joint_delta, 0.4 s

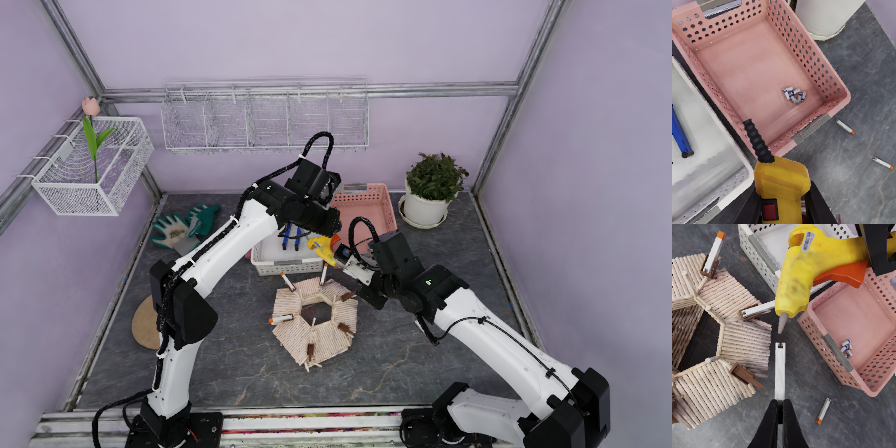R joints 36 66 60 -42 0 -26, 264 -116 198, 53 39 -75, 79 -55 28, 6. L joints -40 122 127 -59 5 -12, 410 -53 218, 39 -45 -80, -53 -83 20, 29. Camera -136 -53 874, 64 -1 -77, -2 -100 0

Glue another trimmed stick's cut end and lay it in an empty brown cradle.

R446537529463424239494 L519500500500503504471
